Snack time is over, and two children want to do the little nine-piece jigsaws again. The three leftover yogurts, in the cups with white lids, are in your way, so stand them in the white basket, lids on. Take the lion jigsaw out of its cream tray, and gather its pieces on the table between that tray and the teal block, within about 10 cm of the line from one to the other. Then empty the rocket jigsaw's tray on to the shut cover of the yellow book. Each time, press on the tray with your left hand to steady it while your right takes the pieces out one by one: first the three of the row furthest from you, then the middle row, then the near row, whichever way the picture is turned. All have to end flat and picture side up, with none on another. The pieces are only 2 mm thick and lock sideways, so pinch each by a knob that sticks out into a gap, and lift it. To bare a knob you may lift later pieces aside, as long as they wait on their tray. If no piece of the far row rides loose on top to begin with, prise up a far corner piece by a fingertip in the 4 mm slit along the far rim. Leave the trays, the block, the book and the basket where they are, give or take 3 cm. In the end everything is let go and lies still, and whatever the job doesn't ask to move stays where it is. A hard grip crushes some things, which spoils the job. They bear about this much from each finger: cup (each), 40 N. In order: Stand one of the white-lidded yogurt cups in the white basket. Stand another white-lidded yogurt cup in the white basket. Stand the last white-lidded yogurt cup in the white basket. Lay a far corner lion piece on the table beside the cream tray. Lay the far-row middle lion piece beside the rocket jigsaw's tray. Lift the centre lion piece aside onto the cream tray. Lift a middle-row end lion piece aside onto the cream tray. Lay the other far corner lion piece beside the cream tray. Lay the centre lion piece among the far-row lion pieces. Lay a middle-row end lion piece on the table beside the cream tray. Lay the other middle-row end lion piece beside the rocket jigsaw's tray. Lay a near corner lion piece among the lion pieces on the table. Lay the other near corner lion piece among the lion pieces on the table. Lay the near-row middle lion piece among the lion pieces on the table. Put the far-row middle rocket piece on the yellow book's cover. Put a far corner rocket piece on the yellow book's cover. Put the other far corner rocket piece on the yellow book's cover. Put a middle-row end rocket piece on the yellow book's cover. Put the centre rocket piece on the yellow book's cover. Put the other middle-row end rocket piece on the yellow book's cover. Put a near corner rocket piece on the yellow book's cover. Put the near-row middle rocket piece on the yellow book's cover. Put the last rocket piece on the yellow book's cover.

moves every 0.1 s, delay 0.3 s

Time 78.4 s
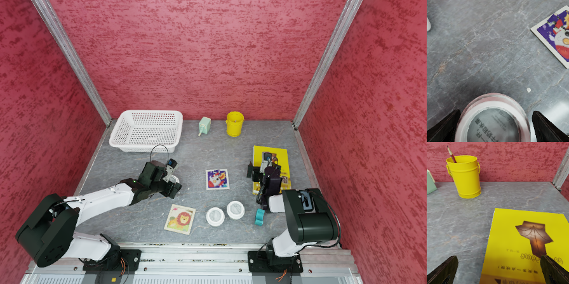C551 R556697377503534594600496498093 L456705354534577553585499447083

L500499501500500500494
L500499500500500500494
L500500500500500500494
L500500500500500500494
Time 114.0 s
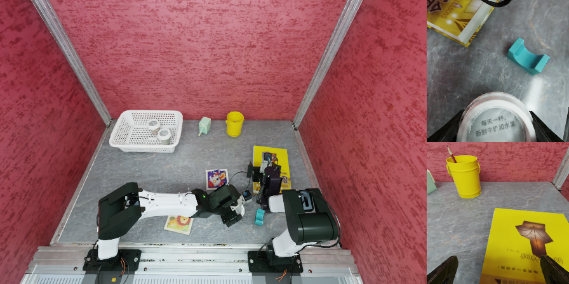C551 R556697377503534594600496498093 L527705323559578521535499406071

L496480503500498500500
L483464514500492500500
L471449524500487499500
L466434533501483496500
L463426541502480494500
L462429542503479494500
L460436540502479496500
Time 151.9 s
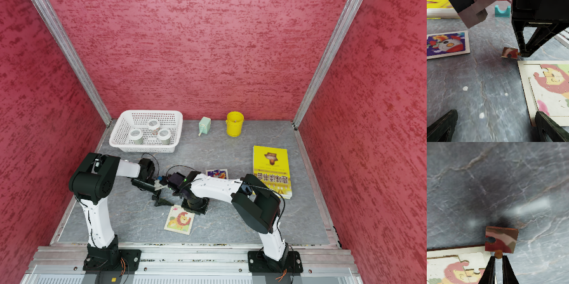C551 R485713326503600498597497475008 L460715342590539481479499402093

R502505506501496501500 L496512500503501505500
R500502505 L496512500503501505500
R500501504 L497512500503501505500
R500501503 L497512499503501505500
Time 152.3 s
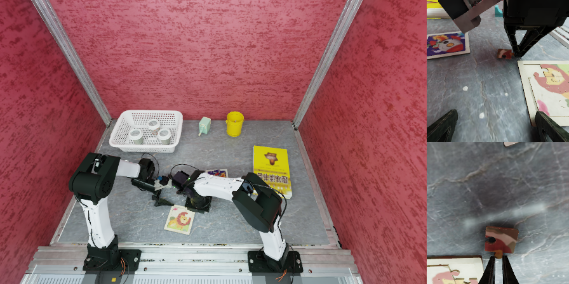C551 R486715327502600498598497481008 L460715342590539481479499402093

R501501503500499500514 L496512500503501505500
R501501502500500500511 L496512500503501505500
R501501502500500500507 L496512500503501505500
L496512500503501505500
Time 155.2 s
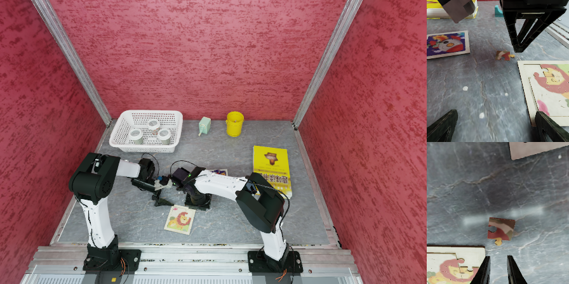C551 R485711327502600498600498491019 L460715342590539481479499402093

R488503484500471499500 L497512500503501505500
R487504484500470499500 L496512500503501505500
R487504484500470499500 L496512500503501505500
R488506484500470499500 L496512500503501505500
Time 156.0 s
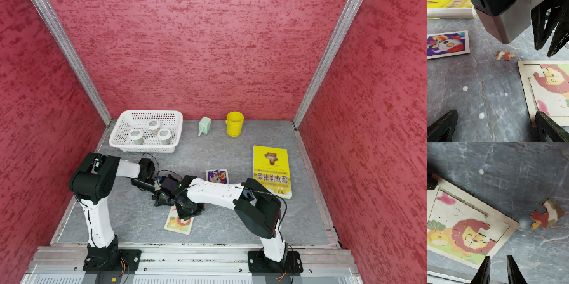C551 R477708318499600500590501544019 L460715342590539481479499402093

R493512494500470497500 L497512500503501505500
R494513497500470497500 L496512500503501505500
R495513500500469497500 L496512500503501505500
R495512502500469497500 L496512500503501505500
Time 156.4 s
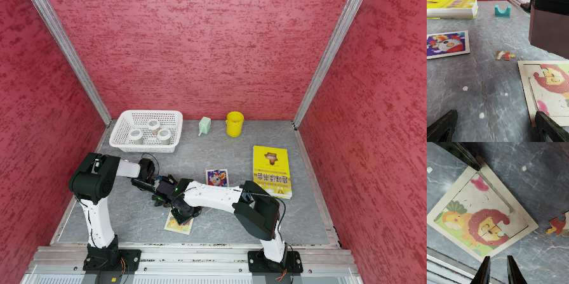C551 R474707315498600501574501567019 L460715342590539481479499402093

R497513506499469497500 L496512500503501505500
R499513510499469497500 L496512500503501505500
R501513513499469497500 L496512500503501505500
R502513516499470497500 L496512500503501505500
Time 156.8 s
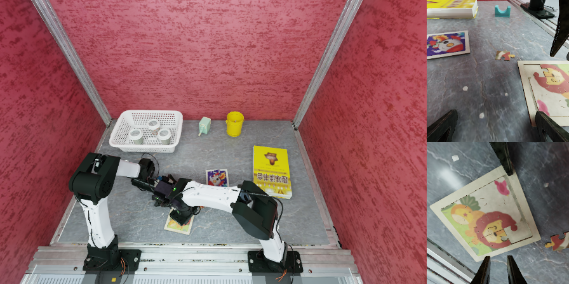C551 R473707316497600501553501585019 L460715342590539481479499402093

R502513511499477497500 L496512500503501505500
R501514509499478497500 L497512500503501505500
R501514507498480497500 L497512500503501505500
R501514508498481497500 L496512500503501505500
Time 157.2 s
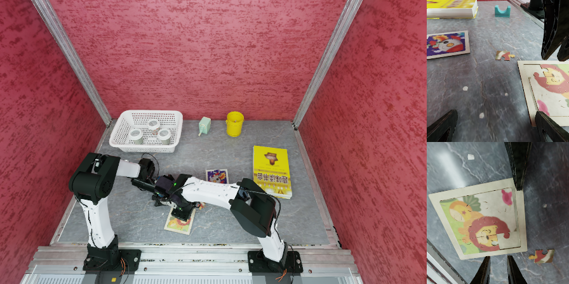C551 R473707321497600502529499596019 L460715342590539481479499402093

R501514507498486497500 L496512500503501505500
R500517503498488497500 L496512500503501505500
R499520500498489497500 L496512500503501505500
R498522499498489497500 L496512500503501505500
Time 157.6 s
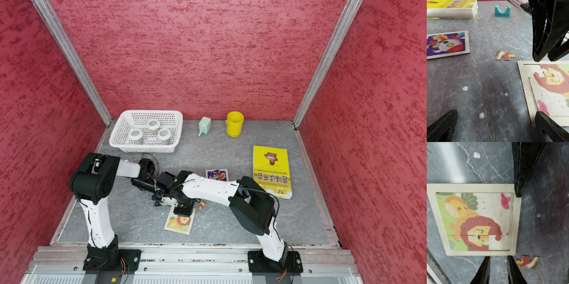C551 R473707324497600502513499599019 L460715342590539481479499402093

R498522499498491498500 L496512500503501505500
R498519500498493498500 L497512500503501505500
R499517499498496498500 L497512500503501505500
R499517499498497498500 L496512500503501505500
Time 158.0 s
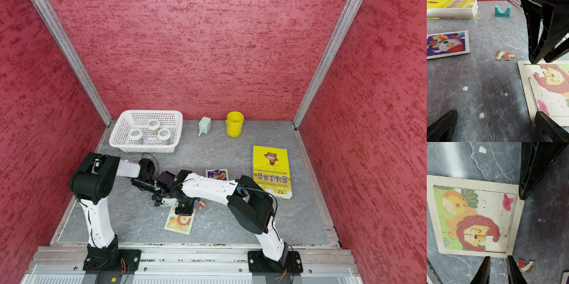C551 R473709324499600501504499600019 L460715342590539481479499402093

R499517499498498498500 L496512500503501505500
R499517499 L496512500503501505500
R499514499 L496512500503501505500
R500508499 L496512500503501505500
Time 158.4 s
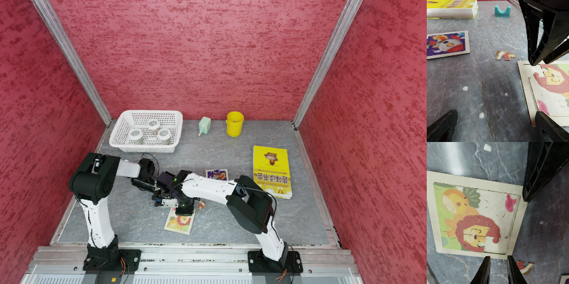C551 R473709324499600501501499600019 L460715342590539481479499402093

R500503499 L496512500503501505500
L496512500503501505500
R501501498 L496512500503501505500
R502501498 L497512500503501505500
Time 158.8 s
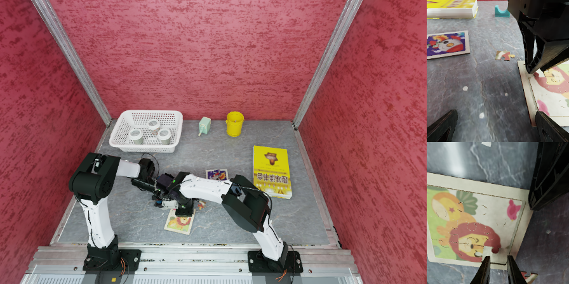C551 R473713324500600500500500600019 L460715342590539481479499402093

R502501498 L497512500503501505500
R502501499 L496512500503501505500
L496512500503501505500
L496512500503501505500
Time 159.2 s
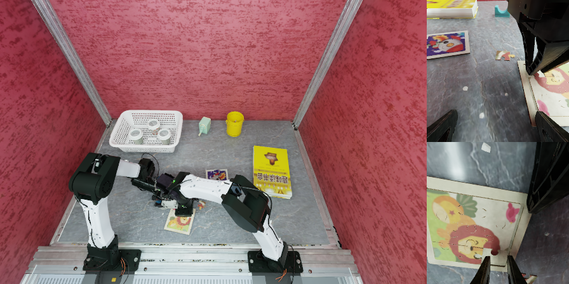C551 R472713324499600500500500600019 L460715342590539481479499402093

L496512500503501505500
R501504498500500499500 L496512500503501505500
R501508497499500498500 L496512500503501505500
R502510497499500497500 L497512500503501505500
R501511497499500497500 L496512500503501505500
R500509497 L496512500503501505500
R500506498 L496512500503501505500
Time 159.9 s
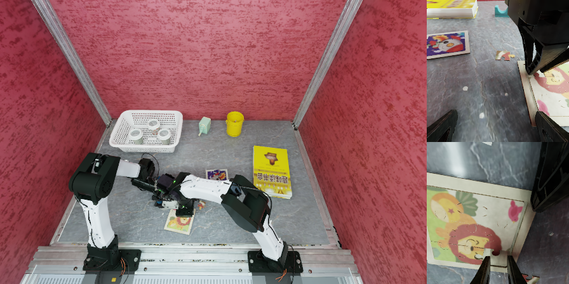C551 R473714324501600499500501600019 L460715342590539481479499402093

R500505498 L497512500503501505500
R500505499 L496512500503501505500
R500505498 L496512500503501505500
R500505498 L496512500503501505500
R500505499499501499495 L497512500503501505500
R501505500499501498495 L496512500503501505500
R501504500500501498492 L496512500503501505500
R501504501501500498493 L496512500503501505500
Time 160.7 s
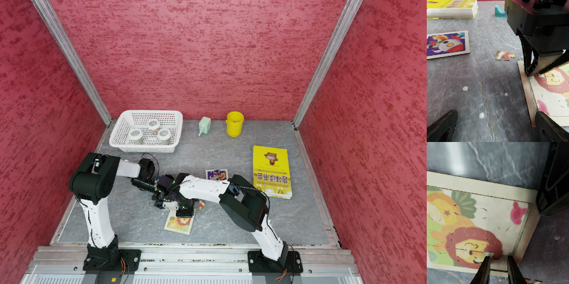C551 R473715324502600498500502600017 L460715342590539481479499402093

R500504502501500499495 L496512500503501505500
R501503502501500499495 L496512500503501505500
R501503502501500499495 L496512500503501505500
R501503502501500499495 L497512500503501505500
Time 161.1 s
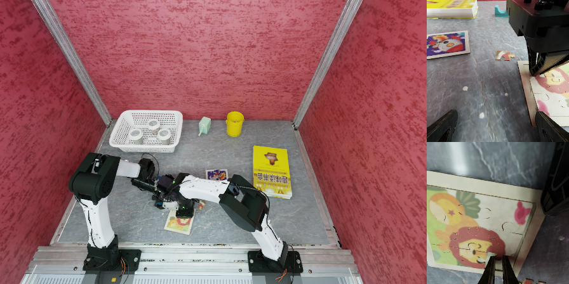C551 R473715323502600497501503600008 L460715342590539481479499402093

R501500502501500499505 L497512500503501505500
R500496502 L496512500503501505500
R500489502 L496512500503501505500
R499482503 L496512500503501505500
R499482503 L496512500503501505500
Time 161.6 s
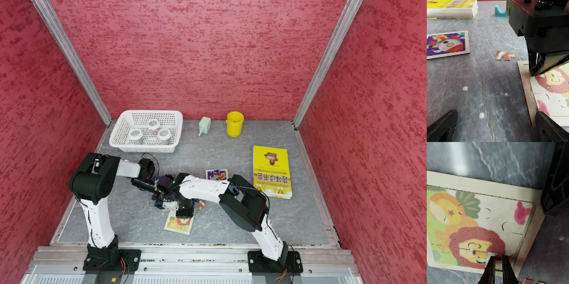C551 R473715323502600497501503600008 L460715342590539481479499402093

R499483503 L496512500503501505500
R499484502 L496512500503501505500
R498484502 L497512500503501505500
R498485502 L496512500503501505500
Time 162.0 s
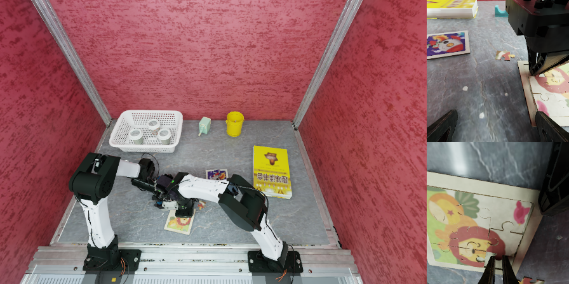C551 R474715323503600497501503600008 L460715342590539481479499402093

R497485502 L496512500503501505500
R498486502 L496512500503501505500
R498488501 L497512500503501505500
R499490501 L496512500503501505500
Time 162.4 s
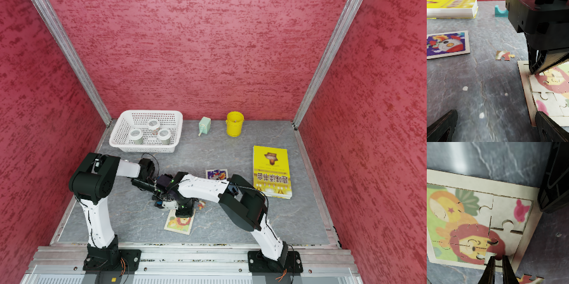C551 R474714323504600497501503600008 L460715342590539481479499402093

R499491501 L496512500503501505500
R498492501 L496512500503501505500
R498494501 L496512500503501505500
R498497500 L496512500503501505500
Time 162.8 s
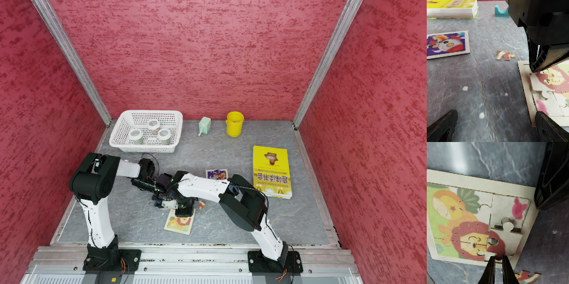C551 R474713324504600497501503600008 L460715342590539481479499402093

L496512500503501505500
L497512500503501505500
L497512500503501505500
R508501501500508500500 L496512500503501505500
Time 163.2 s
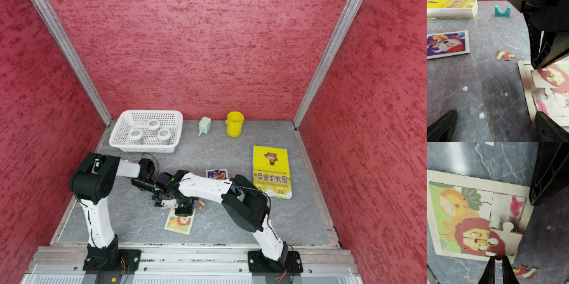C551 R473711324503600498501502600008 L460715342590539481479499402093

R517502502500515500500 L496512500503501505500
R525503503500521500500 L496512500503501505500
R529505504500525499500 L496512500503501505500
R528506506501527500500 L496512500503501505500
R527507506501527500500 L496512500503501505500
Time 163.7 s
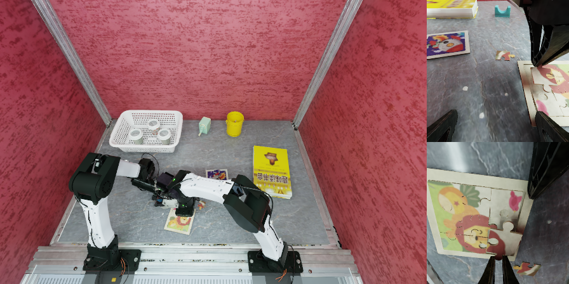C551 R477710323502600498510502599008 L460715342590539481479499402093

R527507505501527500500 L497512500503501505500
R526507506501527500500 L496512500503501505500
R526507506501527500500 L496512500503501505500
R527508505501527500500 L496512500503501505500
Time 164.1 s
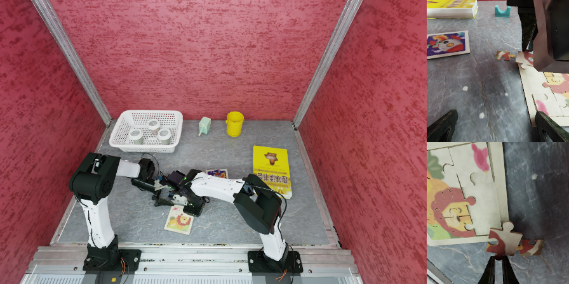C551 R486710324502600498535501594008 L460715342590539481479499402093

R528508505501527500500 L497512500503501505500
R528508505501527500500 L496512500503501505500
R527508506501527500500 L496512500503501505500
R525508505501527500500 L496512500503501505500
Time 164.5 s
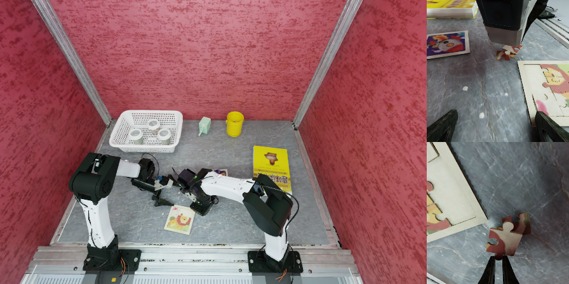C551 R494711325502600498559501581008 L460715342590539481479499402093

R518508504501520499500 L497512500503501505500
R513512502501514499500 L496512500503501505500
R509516502501509499500 L496512500503501505500
R509516501500506499500 L496512500503501505500
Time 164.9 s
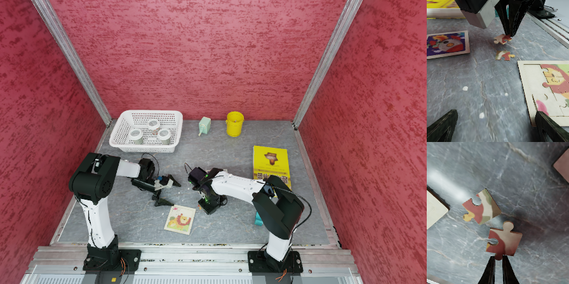C551 R501711327501600498577500564008 L460715342590539481479499402093

R507512502501504499500 L496512500503501505500
R505509502 L496512500503501505500
R504508501 L496512500503501505500
R505508500 L497512500503501505500
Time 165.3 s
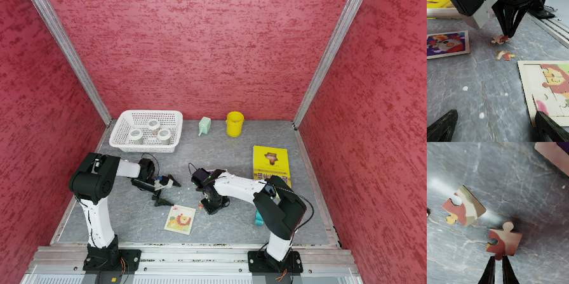C551 R503713327502600498581500558008 L460715342590539481479499402093

R505508500500501499514 L497512500503501505500
R505506500500501499511 L496511500503501505500
R503504500500501499506 L496512500503501505500
R501502500 L496512500503501505500
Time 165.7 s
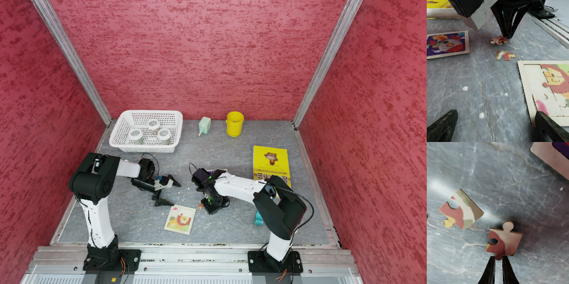C551 R503714327501600499582500558011 L460715342590539481479499402093

L496512500503501505500
L496512500503501505500
R501502499 L496512500503501505500
R501499499 L497511500503501505500
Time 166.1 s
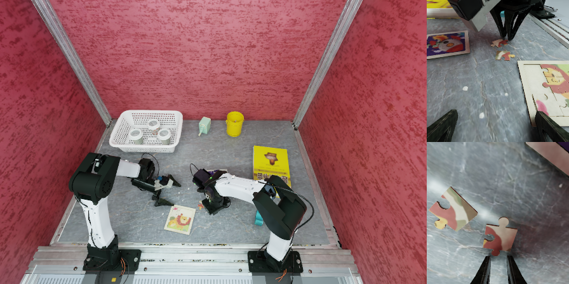C551 R504715327502600499582499557018 L460715342590539481479499402093

R501496499 L496512500503501505500
R500489499 L496512500503501505500
R499484500 L496512500503501505500
R499484501 L497512500503501505500
R498485502 L496512500503501505500
R498488502 L496512500503501505500
R498490501 L496512500503501505500
R497490502 L497512500503501505500
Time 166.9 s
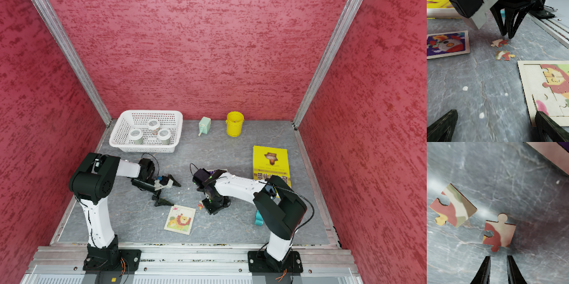C551 R504713327503600498582499557018 L460715342590539481479499402093

R497490502 L496512500503501505500
R497491502 L496512500503501505500
R498494501 L496512500503501505500
R500498500 L497511500503501505500
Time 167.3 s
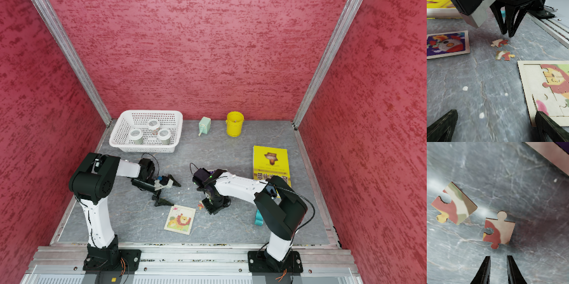C551 R504712327503600498582499557018 L460715342590539481479499402093

L496512500503501505500
L496512500503501505500
L496512500503501505500
L497512500503501505500
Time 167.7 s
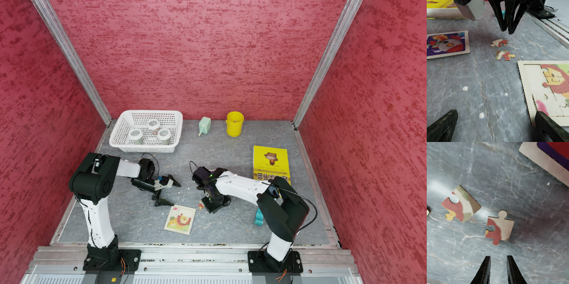C551 R504711327502600499582499557018 L460715342590539481479499402093

R486499499500507501500 L496512500503501505500
R474496498500515501500 L496511500503501505500
R462497498500523501500 L496512500503501505500
R458504495498527500500 L496512500503501505500
R461510492496530499500 L496512500503501505500
R464511492496531499500 L496512500503501505500
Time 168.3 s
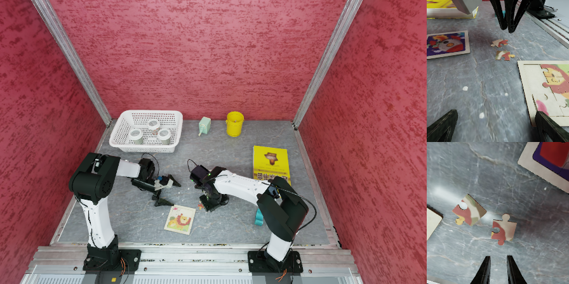C551 R497707329498600502587501548018 L460715342590539481479499402093

R463509492496532499500 L497512500503501505500
R463509491497531500500 L497512500503501505500
R474509492497524499500 L496512500503501505500
R479511491496521498500 L496512500503501505500
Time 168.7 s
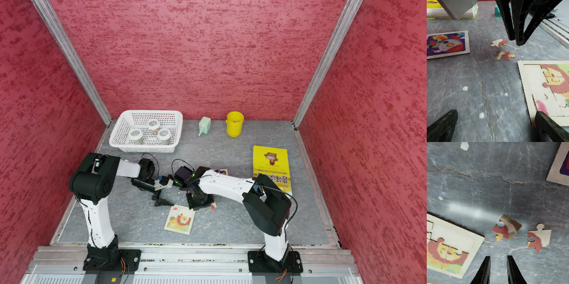C551 R484708328497600502597502523018 L460715342590539481479499402093

R482511493496519498500 L496512500503501505500
R481511493497518498500 L496512500503501505500
R484511492497515498500 L496512500503501505500
R488513491497512497500 L496512500503501505500
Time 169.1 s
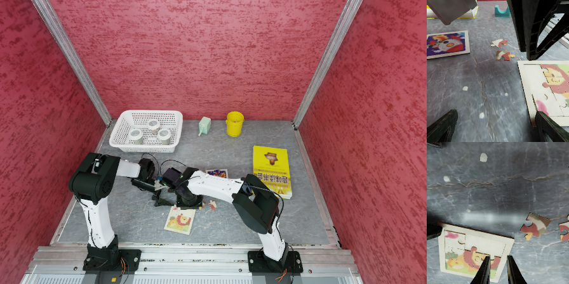C551 R474707327496600502600504501018 L460715342590539481479499402093

R491515491497509497500 L496512500503501505500
R493517491497507497500 L496512500503501505500
R494518491497505497500 L497512500503501505500
R493517492497504497500 L497512500503501505500
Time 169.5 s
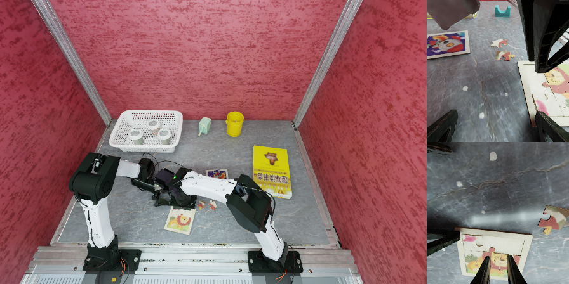C551 R469707327495600502599505488018 L460715342590539481479499402093

R492516492498504498500 L496512500503501505500
R493515492498503498500 L496512500503501505500
R496514493498502498500 L496512500503501505500
R497513495 L496511500503501505500
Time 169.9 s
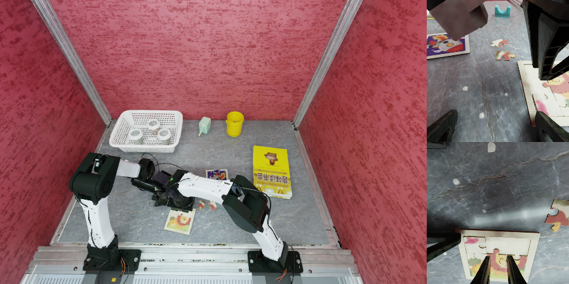C551 R468709325496600502599504483018 L460715342590539481479499402093

R497513496 L496512500503501505500
R497513496 L496512500503501505500
R497513496 L497512500503501505500
R498511496 L496512500503501505500
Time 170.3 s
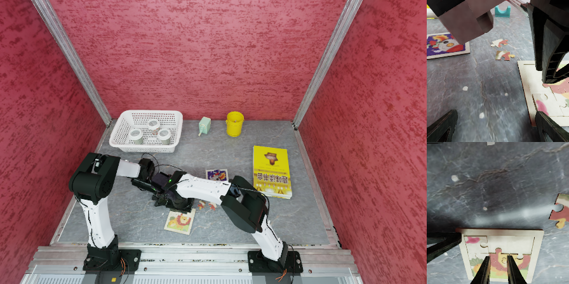C551 R467710325496600501598504482018 L460715342590539481479499402093

R498506497 L496512500503501505500
R498501499 L496512500503501505500
L497512499503501505500
L497511500503501505500
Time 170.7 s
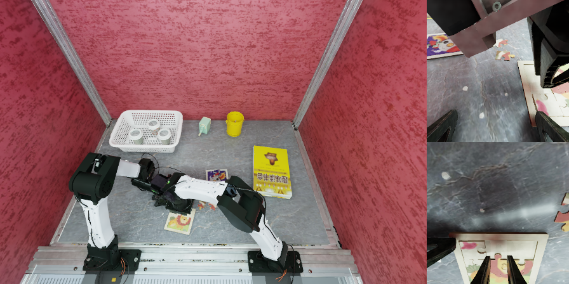C551 R467713324498600500598502482018 L460715342590539481479499402093

L496512500503501505500
L496512500503501505500
L496512500503501505500
R501505498500501499500 L496511500503501505500
R501509497499501498500 L496512500503501505500
R502512496499501497500 L496512500503501505500
R503513497498501496500 L496512500503501505500
R503509498499500497500 L496512500503501505500
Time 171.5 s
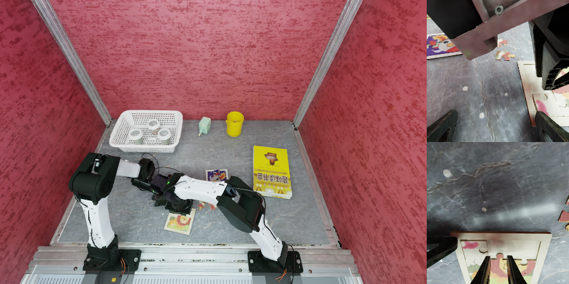C551 R466713324498600500598502481018 L460715342590539481479499402093

R503505499 L497512500503501505500
R503505499 L497512500503501505500
R503505499 L496512500503501505500
R503505499 L496512500503501505500
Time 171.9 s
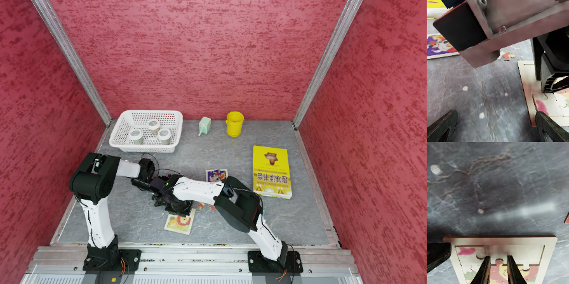C551 R466715323500600499598500481018 L460715342590539481479499402093

R503505499 L496512500503501505500
R503505499499500498495 L496512500503501505500
R503505499499500498495 L496511500503501505500
R504504499499500498492 L496512500503501505500
R505504498499500498494 L497512500503501505500
R506504498499500498495 L496511500503501505500
R504504498499500498495 L496511500503501505500
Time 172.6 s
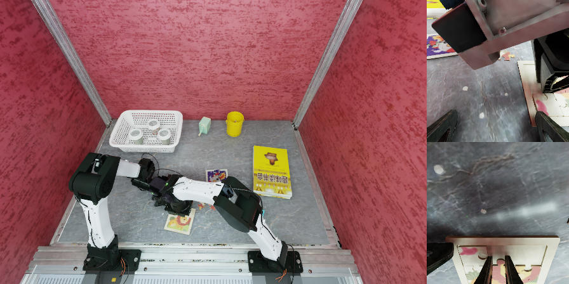C551 R465715323499600499598501481010 L460715342590539481479499402093

R504503498500500498495 L496512500503501505500
R504503499500500499495 L497512500503501505500
R503499499500500499505 L496512500503501505500
R503496499 L496511500503501505500
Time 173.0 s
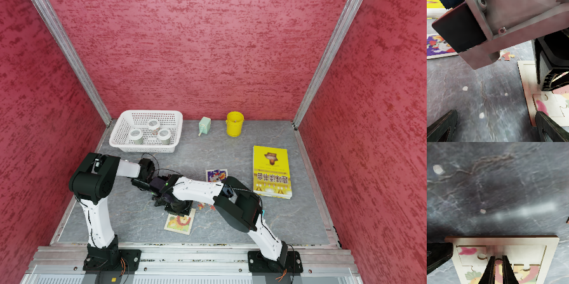C551 R466715323499600499598500481007 L460715342590539481479499402093

R503489499 L496512500503501505500
R503481499 L497512500503501505500
R503482499 L496512500503501505500
R502482499 L496512500503501505500
R500484500 L496512500503501505500
R500484500 L497512500503501505500
R500484500 L496512500503501505500
R500484500 L496512500503501505500
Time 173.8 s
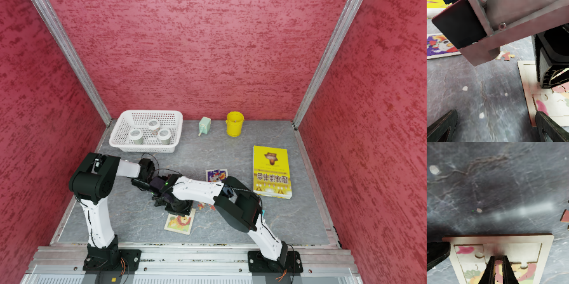C551 R467715323501600499598499481007 L460715342590539481479499402093

R500486500 L496511500503501505500
R499489500 L496512500503501505500
R495490502501500503500 L496512500503501505500
R492490503502500504500 L496511500503501505500
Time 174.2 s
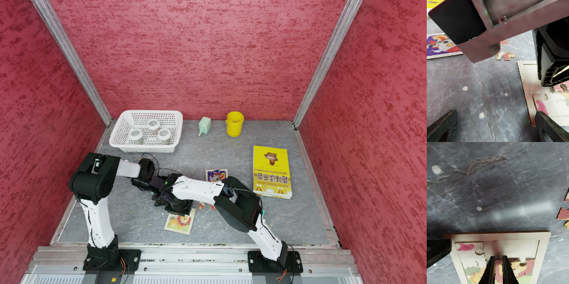C551 R468713322503600498598496481007 L460715342590539481479499402093

R492491503502500505500 L497512500503501505500
R494494502501500504500 L497511500503501505500
R495495502501500503500 L496512500503501505500
R496498502 L496512500503501505500
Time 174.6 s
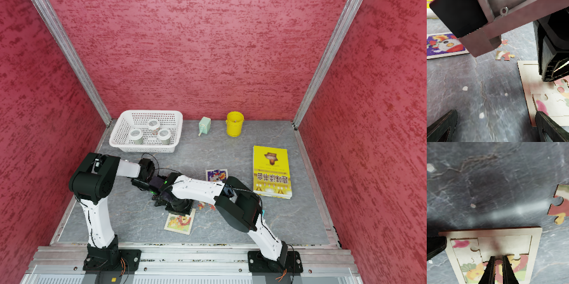C551 R468712322504600498598496481007 L460715342590539481479499402093

R496500501 L496512500503501505500
R497500501 L496512500503501505500
R498500501 L496512500503501505500
L496512500503501505500
